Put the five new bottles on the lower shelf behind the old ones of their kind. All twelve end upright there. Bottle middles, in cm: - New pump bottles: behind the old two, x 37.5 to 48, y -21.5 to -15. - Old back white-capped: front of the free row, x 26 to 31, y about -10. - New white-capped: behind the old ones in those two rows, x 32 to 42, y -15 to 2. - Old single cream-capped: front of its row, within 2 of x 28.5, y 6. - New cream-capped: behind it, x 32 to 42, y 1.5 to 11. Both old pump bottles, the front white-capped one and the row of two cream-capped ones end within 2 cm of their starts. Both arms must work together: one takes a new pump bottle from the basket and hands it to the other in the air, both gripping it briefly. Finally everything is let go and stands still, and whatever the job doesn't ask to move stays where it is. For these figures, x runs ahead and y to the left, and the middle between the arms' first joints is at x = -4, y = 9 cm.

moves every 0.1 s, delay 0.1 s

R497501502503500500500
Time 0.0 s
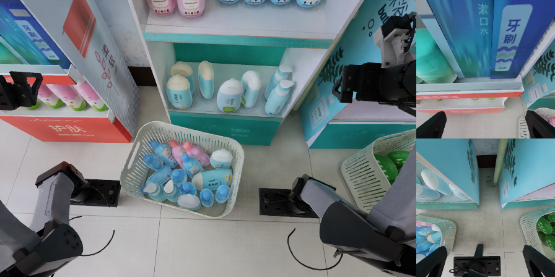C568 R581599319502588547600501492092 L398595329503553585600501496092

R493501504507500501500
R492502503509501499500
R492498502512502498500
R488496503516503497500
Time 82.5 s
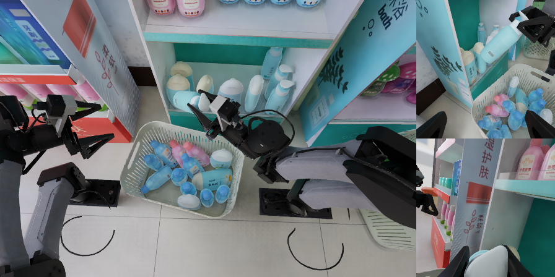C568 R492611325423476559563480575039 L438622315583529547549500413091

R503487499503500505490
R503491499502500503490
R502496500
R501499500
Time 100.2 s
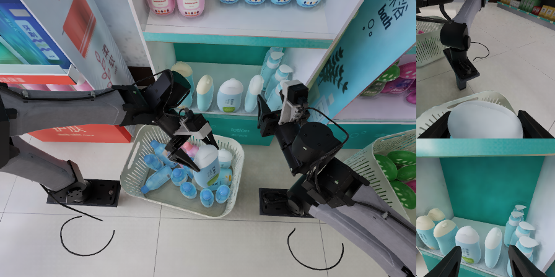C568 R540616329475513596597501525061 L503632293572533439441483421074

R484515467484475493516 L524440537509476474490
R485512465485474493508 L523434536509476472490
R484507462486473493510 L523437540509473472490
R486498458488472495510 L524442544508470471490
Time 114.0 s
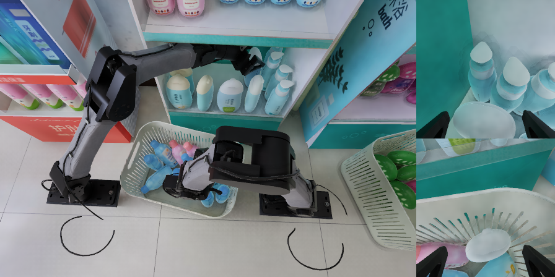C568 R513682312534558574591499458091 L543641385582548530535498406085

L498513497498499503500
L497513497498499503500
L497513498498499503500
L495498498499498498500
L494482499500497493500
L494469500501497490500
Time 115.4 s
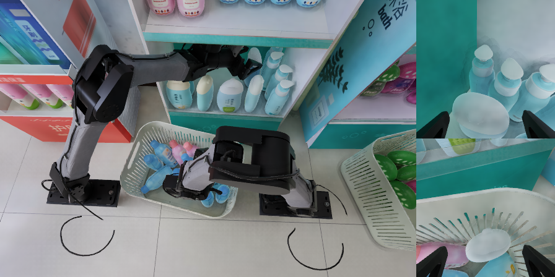C568 R513682312534558574591499458091 L540640383587532537542490410085

L498470506505497490500
L497472505504497492500
L496475505503497494500
L496478504502497495500
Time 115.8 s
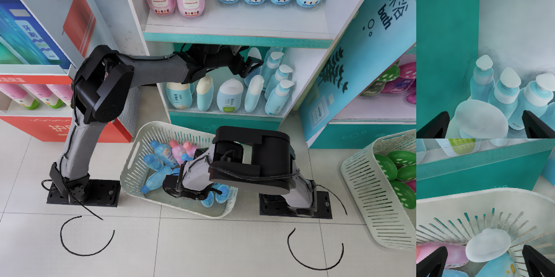C568 R513682312534558574591499458091 L540638383588527538542490410085

R503506503500499498492 L496478504502497495500
R506513506500498497492 L496479504502497495500
R507517510500498497495 L493464503504495491500
R510520512501499496500 L491449501506492486500
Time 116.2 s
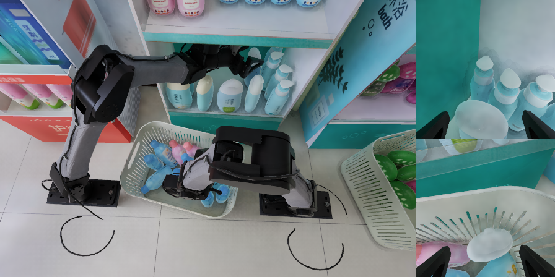C568 R513683313533559574591500459084 L540637383589526539542489410085

R508520512502499496500 L491440499507491483500
R510523511502500496500 L492440496508491482500
R512525510501500496500 L494449491507492482500
R511525508499502498500 L493461486506493484500
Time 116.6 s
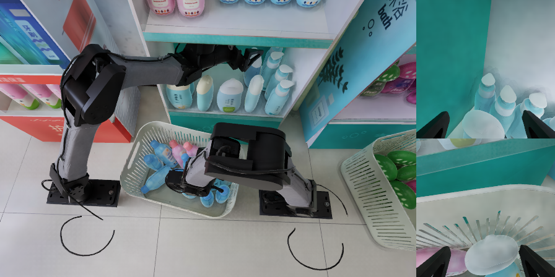C568 R514687316533558574591500459083 L537626383588513546548487413085

R508525506498504501500 L493469485505493486500
R506520503498503500500 L492472484505493488500
R505517501 L491470484506493488500
R504515499 L490470483506493489500
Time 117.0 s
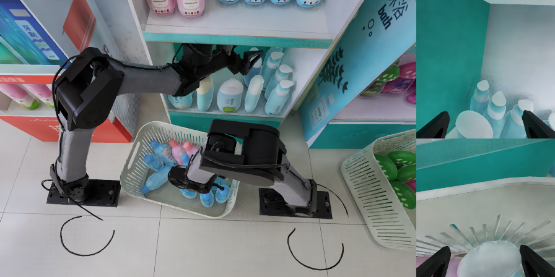C568 R515690318535558573590500457083 L535623378586504551551484416085

R504513499 L490471483506494490500
R504513499498501500460 L490474482508494492500
R504513499498501500460 L490477481509494493500
R504512498498501500460 L489480480509493494500
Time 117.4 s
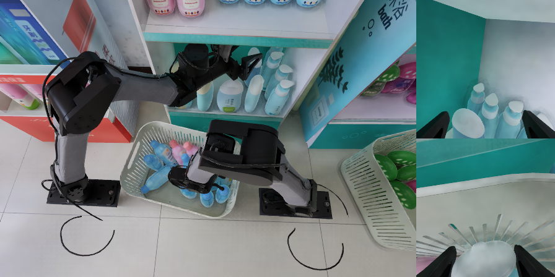C568 R515691318535558574590500457070 L533620372583496555554484417085

R503511498498501500460 L489481478509493494500
R504511498498501500460 L487481475509492495500
R503511498 L485480472509492495500
R505503498 L482482468509492496500
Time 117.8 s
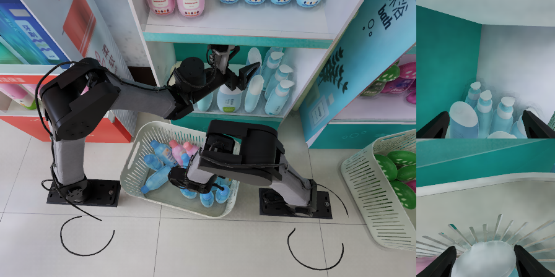C568 R515691318535558574590500457070 L530620363580491559557485419085

R507496498498501499490 L479483465509491496500
R507496498 L483484477508492497500
R502488499500500499490 L481486479507493499500
R497480500502499500490 L477488479506493500500
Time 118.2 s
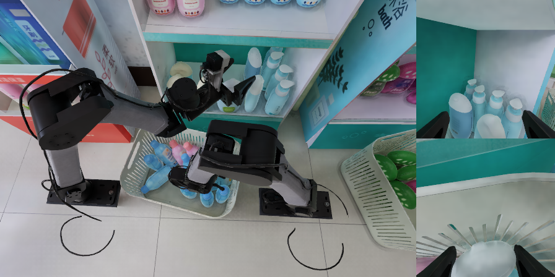C568 R515691318535558574590500457070 L525619352577487562561489421085

R497474500503499500490 L469493474504495503500
R496468500504498499490 L466492471504496504500
R496464500505498499490 L468492476503497504500
R495461500505498498490 L469499479502499506500
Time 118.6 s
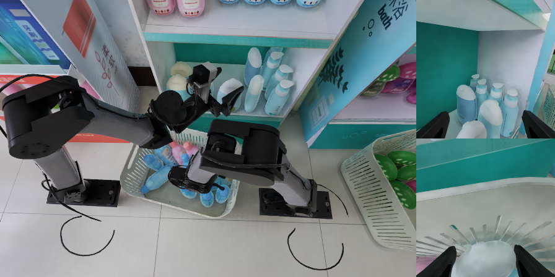C568 R515689318535558574590500457070 L515619344576488564563492423085

R495459500506497498490 L470508479499502509500
R494458500506497498490 L470517478498504512500
R494454499507497498490 L468518479496504513500
R493451499508496498490 L467519481495504513500
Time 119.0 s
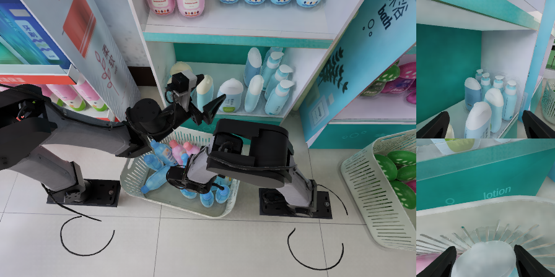C568 R514685317534558574591500458070 L504619338576492564564494423085

R493450499508496498490 L466520482494505513500
R493443499508493496490 L465521483493505513500
R493437499508492495490 L464525484492505514500
R494434499508490494490 L464527485491505514500
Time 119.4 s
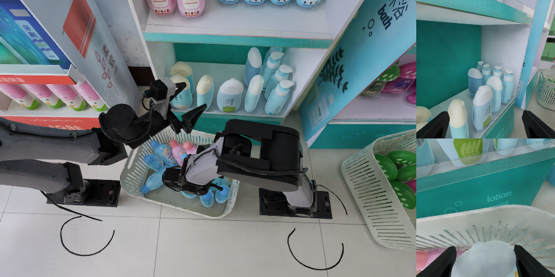C568 R512678316532558575592501461070 L491619331579498562561496421085

R494430500508489495490 L465529485491505515500
R495427501509488494490 L466531485492506516500
R496428502509488494490 L468532485492506517500
R495427504510487494490 L469533485492507516500
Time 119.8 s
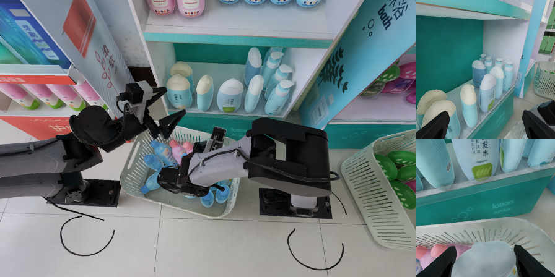C568 R509665314526557578594502467070 L479619328580504560560496420085

R496426506511486494490 L470533483491507516500
R498428507512486494490 L472534483491508516500
R499427512514485496490 L471525481492509515500
R499427515516485497490 L469517480492509514500
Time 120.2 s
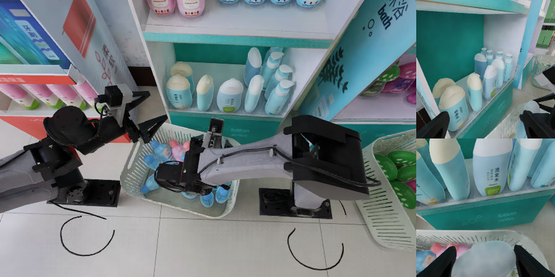C568 R507651315517555582597502478070 L468620325581509557558497418085

R500435516516487498490 L474513481493509512500
R501437518517489500490 L475511478493511511505
R503438520518490499490 L475509476493512511505
R503441519518492500490 L477509476493511509500
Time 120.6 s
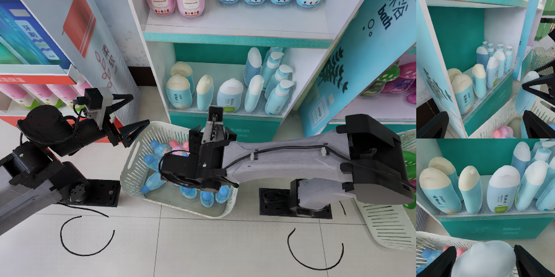C568 R506638318506549587600502492070 L457621322582515555556499417088

R503437520520493503490 L478507472493513508500
R503436522521493504490 L479506470493514507500
R504447517518496505490 L486504474494513505500
R504445517519498506490 L492501471495515502500
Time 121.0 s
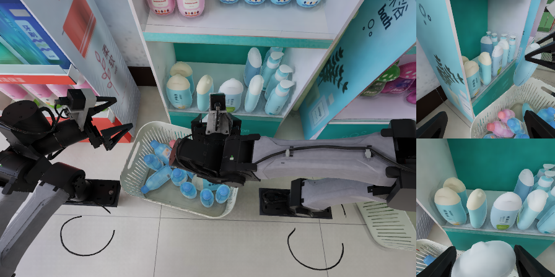C568 R507628323497541591600500503070 L446622321580523556557499418089

R502446516519498508490 L497501470494516500500
R505450515517499509490 L495499476494512499500
R504448515517498511490 L498497478494511498500
R501449513516497513490 L501496478495511497500
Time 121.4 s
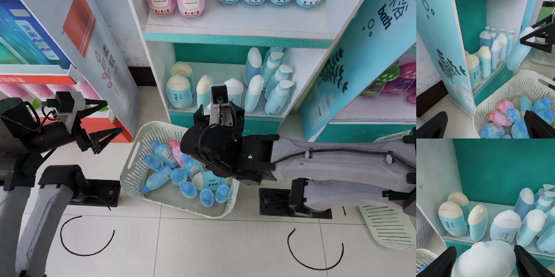C568 R507621328492530595599497510070 L441623318582527551553498415089

R499452511515496513490 L500494480496509497500
R499459508512497512490 L500494486498507498500
R499465505509499511490 L501495488498507498500
R501469504507500510490 L501495491499506499500
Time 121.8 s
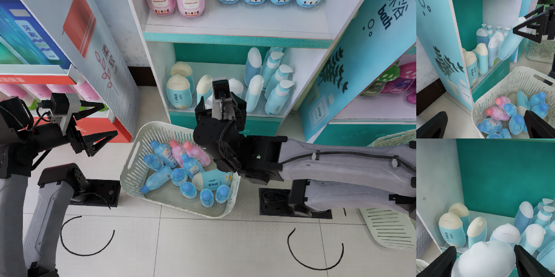C568 R507618331489523597599494513069 L439623317583528549551499414089

R503473503506501510490 L499494494499504499500
R505477503506501509490 L499493495500503499500
R504478502506501509490 L500493494500503498500
R503476502505501510490 L503492493499503497500
